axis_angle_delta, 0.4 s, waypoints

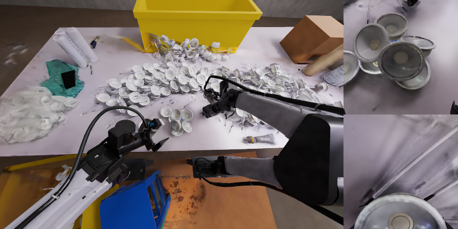R 299 -237 38, 25 8 -97, 36 -93 1, 68. L 172 42 106, 44 -72 -54, -86 -52 0, 91. Camera 52 -1 557, 41 -2 -91, -3 -100 1

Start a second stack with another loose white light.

right position: 0.2 0.1 -0.9; rotation: -0.02 1.00 0.00 0.9; gripper: 6.1
left position: 2.2 -4.0 -2.4; rotation: 0.86 -0.49 0.11 0.9; gripper: 9.2
